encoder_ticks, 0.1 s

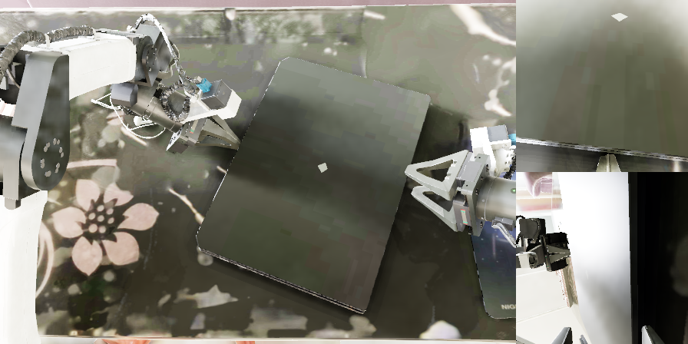R joints -17 91 30 -4 -62 29, 293 -215 59, 45 79 -42, -22 -36 -91, 47. L joints -12 139 97 -54 60 96, 385 49 13, -23 -83 -50, -96 26 1, 0. Camera -13 -15 691, 45 3 -89, 1 -100 -3
1850,3086,2387,2008,1341,2374,47,1909,3635,3152,1438,2727,3143,0

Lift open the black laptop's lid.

1850,3122,2373,2087,1311,2361,47,1909,3635,3152,1438,2727,3143,0
